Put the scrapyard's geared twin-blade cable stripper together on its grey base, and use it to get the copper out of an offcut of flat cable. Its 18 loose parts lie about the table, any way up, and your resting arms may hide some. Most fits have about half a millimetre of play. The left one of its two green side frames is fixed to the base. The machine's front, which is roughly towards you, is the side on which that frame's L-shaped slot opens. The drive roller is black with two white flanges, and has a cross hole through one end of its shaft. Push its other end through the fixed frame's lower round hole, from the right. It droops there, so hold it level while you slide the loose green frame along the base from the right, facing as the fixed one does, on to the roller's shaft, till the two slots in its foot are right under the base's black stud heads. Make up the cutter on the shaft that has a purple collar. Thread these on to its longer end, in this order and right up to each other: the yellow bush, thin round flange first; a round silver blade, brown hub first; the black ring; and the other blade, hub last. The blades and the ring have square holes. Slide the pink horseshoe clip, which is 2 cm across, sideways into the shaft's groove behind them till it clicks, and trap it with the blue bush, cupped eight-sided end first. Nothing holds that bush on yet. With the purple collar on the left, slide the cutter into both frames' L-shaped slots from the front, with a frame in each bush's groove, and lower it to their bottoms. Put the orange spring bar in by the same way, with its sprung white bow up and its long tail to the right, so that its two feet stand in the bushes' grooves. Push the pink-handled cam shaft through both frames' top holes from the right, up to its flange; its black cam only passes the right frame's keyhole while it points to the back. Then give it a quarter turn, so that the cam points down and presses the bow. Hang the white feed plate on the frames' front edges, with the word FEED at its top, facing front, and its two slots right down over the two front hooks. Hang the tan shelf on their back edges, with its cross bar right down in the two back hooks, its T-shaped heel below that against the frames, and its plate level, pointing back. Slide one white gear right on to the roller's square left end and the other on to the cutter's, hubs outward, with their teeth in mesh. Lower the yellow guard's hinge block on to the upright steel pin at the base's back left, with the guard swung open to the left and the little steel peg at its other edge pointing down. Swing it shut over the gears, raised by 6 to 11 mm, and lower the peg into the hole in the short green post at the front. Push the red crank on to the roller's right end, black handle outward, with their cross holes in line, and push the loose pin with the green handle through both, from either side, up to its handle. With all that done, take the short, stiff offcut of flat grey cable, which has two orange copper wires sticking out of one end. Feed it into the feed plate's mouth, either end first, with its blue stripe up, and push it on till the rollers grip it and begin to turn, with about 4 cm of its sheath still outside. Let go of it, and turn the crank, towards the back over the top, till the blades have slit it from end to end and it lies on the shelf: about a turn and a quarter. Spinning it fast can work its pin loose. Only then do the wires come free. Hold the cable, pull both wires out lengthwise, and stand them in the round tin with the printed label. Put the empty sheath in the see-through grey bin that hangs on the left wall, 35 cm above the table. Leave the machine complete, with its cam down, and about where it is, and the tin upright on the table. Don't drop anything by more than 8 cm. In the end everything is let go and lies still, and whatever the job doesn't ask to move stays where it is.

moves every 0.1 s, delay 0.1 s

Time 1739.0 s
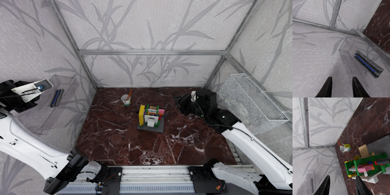C551 R546623339451547573538587469042 L395578320485538591535588469033

L507493497504501498500
L503496498503500498500
L502496499
L502496499
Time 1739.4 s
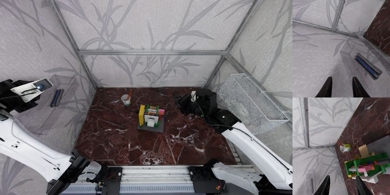C551 R546623339451547573538587469042 L396577320485537592536588470033

L502496499
L502497499
L502496499
L502497499
L502497499
L502497499
L502497498
L502497498
L502497498
L502497499
L502497498
L502497498
L502497498
L502497498
L502497499
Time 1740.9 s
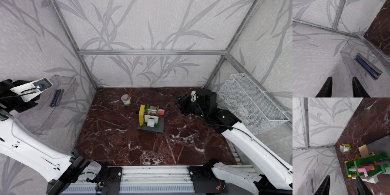C551 R546623339451547573538587469042 L396577320485537592537588471033

L503497499
L503498499
L502498499
L502498499
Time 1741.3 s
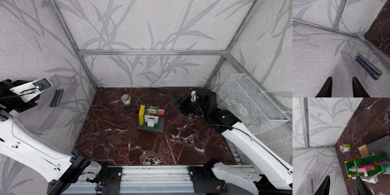C551 R546623339451547573538587469042 L396576320485536592537588471033

L501498499
L501498499
L501498499
L501498500
L501499500
L501499500
L501499500
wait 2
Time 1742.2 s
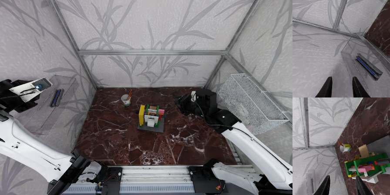C551 R546623339451547573538587469042 L396576320485536592537588472033

hold
hold
hold
hold
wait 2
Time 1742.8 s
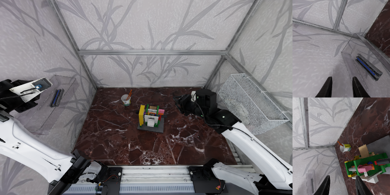C551 R546623339451547573538587469042 L396576319485535592537589472033

done
